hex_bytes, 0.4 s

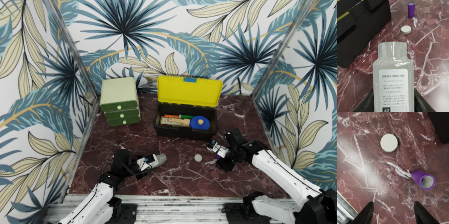R 268 798 312, -22 96 18, 60 -1 80, 57. L -73 807 302, 73 53 43, 40 18 -90, 45. Camera 904, 1 79 61, 100 -1 0

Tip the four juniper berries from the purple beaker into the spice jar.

6158B07F77C0B6D85A5E1800800800800800800FFF
